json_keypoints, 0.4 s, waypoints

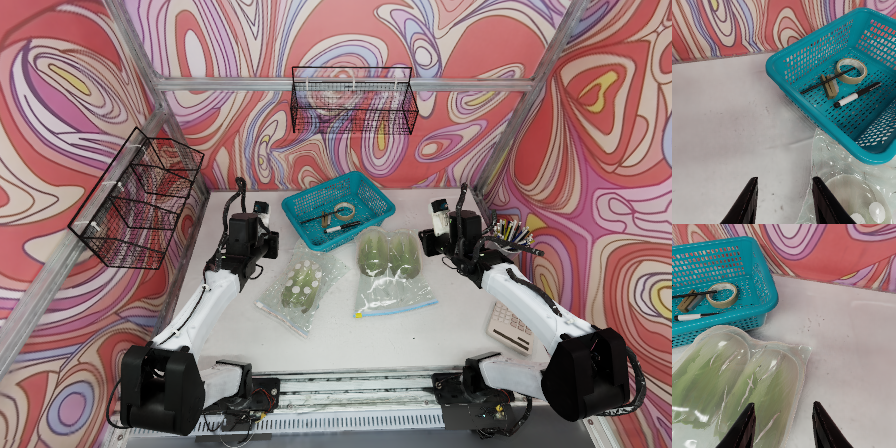R 369 -224 188, 79 17 -59, 22 -98 1, 37. L 367 242 190, 79 -13 -60, -17 -99 0, 37. Camera -141 67 862, 63 -2 -77, -3 -100 1
{"right": {"points": [273.7, -244.0, 258.7, 362.6, -195.6, 188.2, 374.9, -251.5, 188.7]}, "left": {"points": [271.5, 257.7, 261.1, 361.8, 213.7, 189.6, 371.3, 269.5, 189.6]}}

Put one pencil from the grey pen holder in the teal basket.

{"right": {"points": [274.3, -245.0, 257.5, 362.7, -196.7, 186.1, 374.9, -253.6, 186.5]}, "left": {"points": [271.6, 257.6, 261.2, 361.8, 213.5, 189.7, 371.4, 269.7, 189.7]}}
